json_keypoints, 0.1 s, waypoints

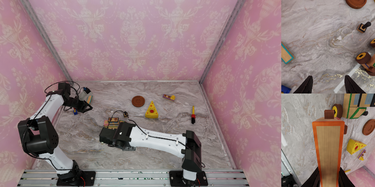R 161 -4 179, 44 -10 -89, 90 2 44, 31. L 394 299 136, 35 -45 -83, -66 -74 12, 55. Camera -114 -57 872, 64 1 -77, 0 -100 -1
{"right": {"points": [107.8, 8.0, 286.0, 138.2, -4.8, 167.8, 183.9, -3.9, 190.5]}, "left": {"points": [352.3, 352.4, 235.4, 369.0, 271.0, 141.0, 418.7, 326.7, 131.7]}}

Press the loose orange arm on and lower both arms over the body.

{"right": {"points": [97.4, -7.7, 347.0, 155.8, -11.5, 240.2, 188.1, -12.7, 265.9]}, "left": {"points": [367.1, 351.8, 248.3, 396.6, 275.8, 152.5, 441.5, 336.2, 148.1]}}
